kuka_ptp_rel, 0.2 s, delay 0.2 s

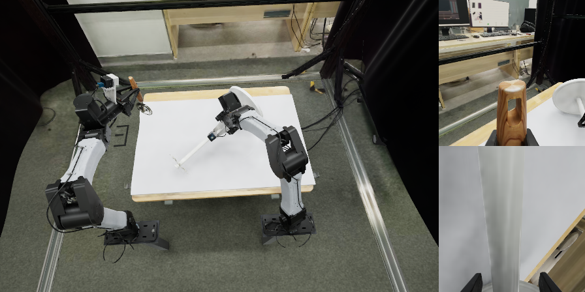R joints 27 115 85 -30 0 -105, 442 -81 90, 45 23 -86, 63 60 49, 51. L joints 7 84 60 20 44 1, 447 245 335, 80 -60 -5, -60 -80 2, 23. Camera -151 -49 997, 47 0 -88, -5 -100 -2

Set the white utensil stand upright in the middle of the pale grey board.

R: PTP_REL {A1 -0.02, A2 0.04, A3 0.31, A4 -0.36, A5 0.04, A6 -0.10}
R: GRIP(0.0)
L: GRIP(0.0)
